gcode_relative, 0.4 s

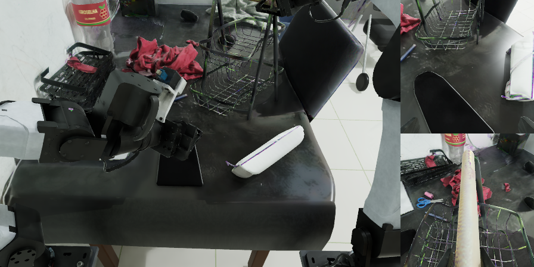R 520 -148 315, 50 73 -47, 83 -56 2, 26. L 231 46 171, 71 -48 -52, -56 -83 1, 95. Camera -184 -3 560, 71 1 -70, 2 -100 1

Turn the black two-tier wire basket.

T1 G91 G1 X0.5 Y0.2 Z-3.1 A0.1 B0.2 C0.0 S0.0
T2 G91 G1 X-5.5 Y-41.0 Z-18.7 A-1.0 B-4.1 C-3.9 S94.6
